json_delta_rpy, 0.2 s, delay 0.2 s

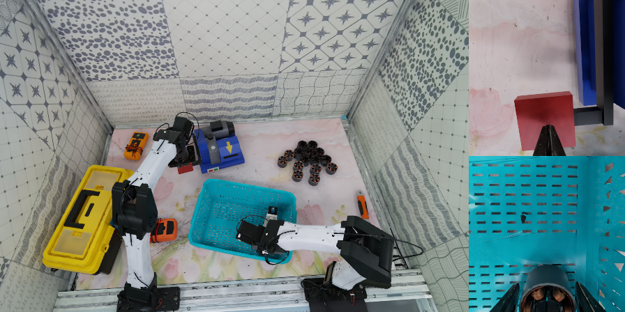R 165 -103 29, 32 -10 -94, -26 -97 2, 55. L 466 197 114, 29 4 -96, 12 -99 -1, 2. Camera -108 22 995, 56 -2 -83, -6 -100 -1

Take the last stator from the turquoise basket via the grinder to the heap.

{"right": {"position": {"x": -0.2, "y": -0.6, "z": -0.3}, "grip": 0.35}}
